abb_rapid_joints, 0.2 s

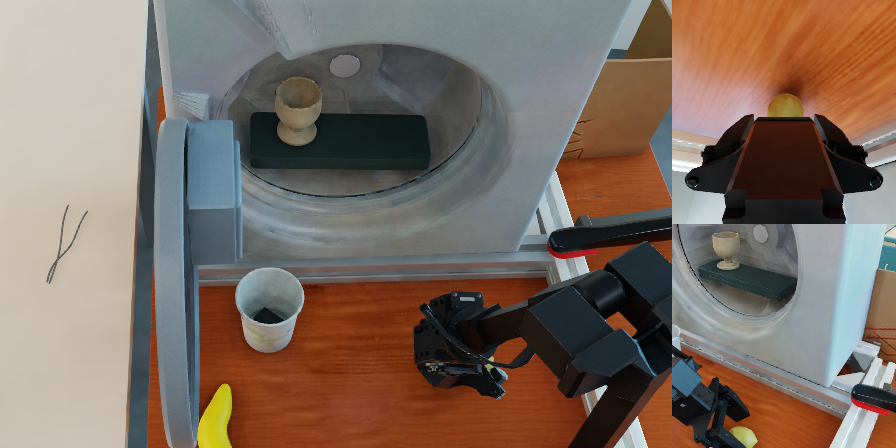R joints 30 3 63 119 -40 140, 192 4 37, 31 -49 -82, 84 54 0, 51. Camera -207 247 842, 58 -10 -81, -6 -99 9
MoveAbsJ [29.8,2.9,63.2,118.6,-39.9,140.3], vmax, fine, tool0;
g_MoveTo 51.3;

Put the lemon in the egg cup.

MoveAbsJ [28.3,7.5,63.7,111.2,-37.3,147.6], vmax, fine, tool0;
g_MoveTo 47.2;
